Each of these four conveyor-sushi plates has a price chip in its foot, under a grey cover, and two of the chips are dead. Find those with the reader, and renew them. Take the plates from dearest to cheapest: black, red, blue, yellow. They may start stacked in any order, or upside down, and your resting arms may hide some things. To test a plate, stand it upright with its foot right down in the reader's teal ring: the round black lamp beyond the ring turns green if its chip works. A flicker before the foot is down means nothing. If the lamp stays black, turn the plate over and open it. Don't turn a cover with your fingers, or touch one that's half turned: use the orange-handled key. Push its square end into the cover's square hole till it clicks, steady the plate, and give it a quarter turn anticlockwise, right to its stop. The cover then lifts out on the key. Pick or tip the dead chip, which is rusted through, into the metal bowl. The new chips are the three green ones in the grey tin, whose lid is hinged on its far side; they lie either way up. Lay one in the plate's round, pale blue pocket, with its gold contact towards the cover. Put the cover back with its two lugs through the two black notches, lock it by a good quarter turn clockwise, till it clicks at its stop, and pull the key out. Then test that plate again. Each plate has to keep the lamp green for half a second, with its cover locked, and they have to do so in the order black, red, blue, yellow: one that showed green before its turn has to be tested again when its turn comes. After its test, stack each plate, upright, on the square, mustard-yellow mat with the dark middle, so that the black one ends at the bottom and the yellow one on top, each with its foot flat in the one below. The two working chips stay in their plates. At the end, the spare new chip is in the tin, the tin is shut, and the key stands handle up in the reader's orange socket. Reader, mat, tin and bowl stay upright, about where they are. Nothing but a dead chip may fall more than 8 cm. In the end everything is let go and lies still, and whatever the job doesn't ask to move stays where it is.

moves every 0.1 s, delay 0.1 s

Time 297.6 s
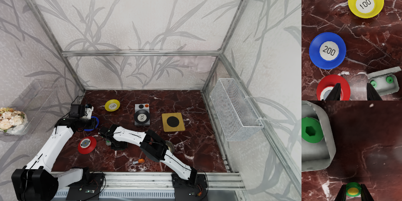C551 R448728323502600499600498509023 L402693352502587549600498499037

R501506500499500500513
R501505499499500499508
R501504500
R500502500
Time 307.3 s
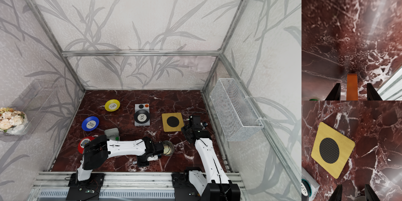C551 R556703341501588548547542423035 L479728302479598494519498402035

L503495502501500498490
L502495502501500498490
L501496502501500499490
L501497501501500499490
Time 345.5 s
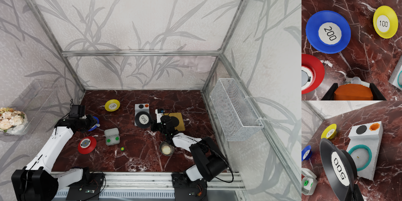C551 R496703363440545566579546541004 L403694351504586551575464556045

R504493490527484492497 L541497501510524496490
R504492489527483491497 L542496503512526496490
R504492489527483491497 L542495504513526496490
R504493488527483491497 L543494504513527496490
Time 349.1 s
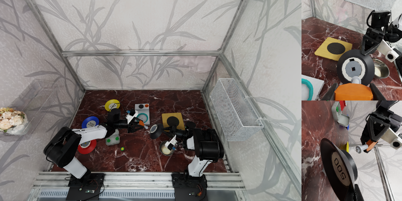C551 R513702345405508529493400503003 L485693351596527510517473405045

R499509484497495501497
R499510485494496502497
R499510485493497502497
R500511486492497502497
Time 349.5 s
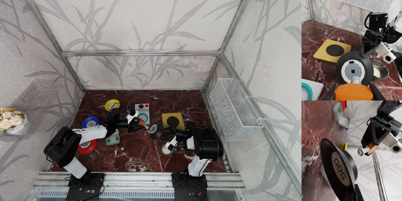C551 R513703343404507527492400499003 L485693350596526509516474405045

R500510488491497502497
R500506493493498501497
R500504496495499501497
R500503497496500501497
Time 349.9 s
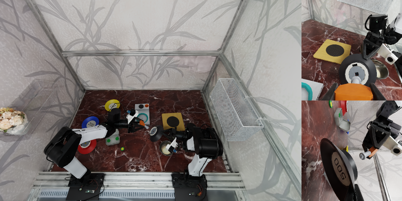C551 R513704341403507525494400503003 L485693350596526509516474405045

R500502499
hold
hold
hold
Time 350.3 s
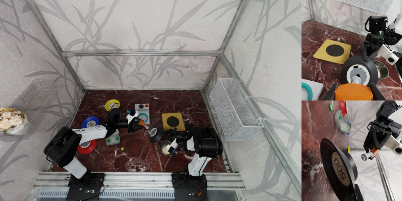C551 R512705340403507525494400506003 L485693350596526509516474405045

hold
hold
hold
hold
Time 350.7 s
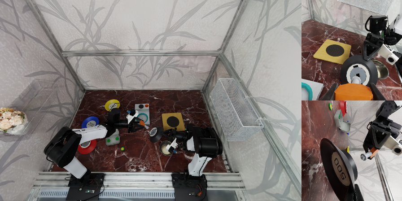C551 R512704340403507525494400505003 L485693350596526509516474405045

hold
L505506499494495502490
L510510499489490503490
L509510499490491503490
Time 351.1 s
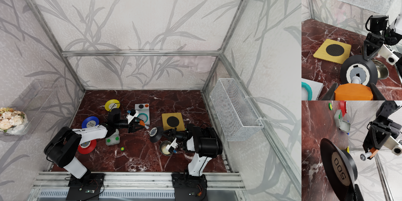C551 R512704340403507525494400505003 L488694349596528510519470406045

L507512500489489504490
L505513502488488504490
L505515502487487504490
L503512501490490503490
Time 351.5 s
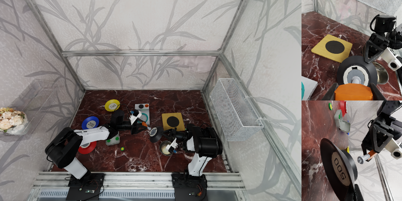C551 R512704340403507525494400505003 L490696349594531515526463411045

L501512502493492502490
L500512502495494502490
L501512501496496502490
L503511499498497501490
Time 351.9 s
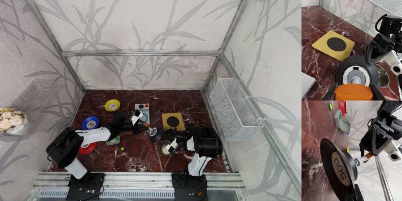C551 R512704340403507525494400505003 L491698349592534518532459414045

L504510499499497501490
L503508499
L501505500
L499502501
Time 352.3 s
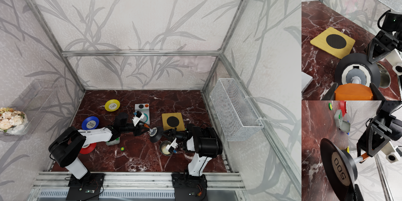C551 R512704340403507525494400505003 L493700348592536518533459415045

L499502501
L499502500
L499503499
L499504499
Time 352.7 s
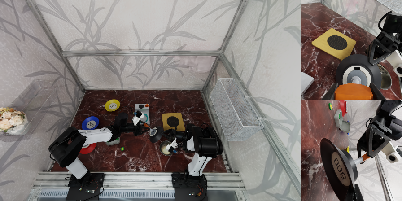C551 R512704340403507525494400505003 L492700349592535519534459415045

L499502499
hold
hold
hold
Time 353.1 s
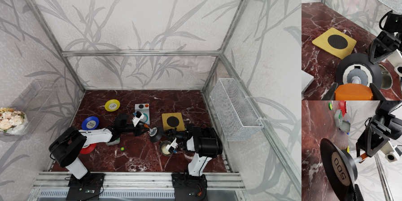C551 R513705341403507525494400505003 L492701348592535520534459415045

hold
L501501499
L502502499
L503502498499501499490
L503503499
L502503499
L502501499
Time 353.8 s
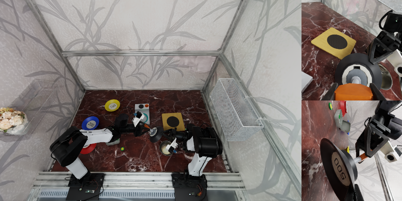C551 R513705341403507525494400505003 L493702348592535520534458416045

L501500499
hold
L501501499
L501502499
L502502499
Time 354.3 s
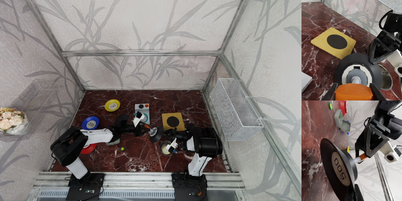C551 R513704341403507525494400505003 L493702348592534520534458416045

L502502498
L502500498
hold
hold
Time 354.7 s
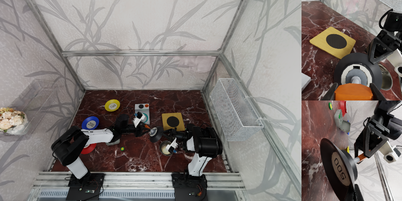C551 R513704341403507525494400505003 L494702348592534519533458416045

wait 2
L501500500
L501501500
L502502500
L503503500
L503503500
L504503499
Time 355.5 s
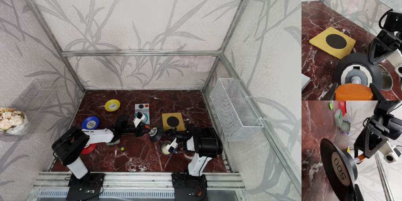C551 R513705341403507525494400506003 L494703348592534519533458415045

L503503499
L503503499
L502503499
L502502499
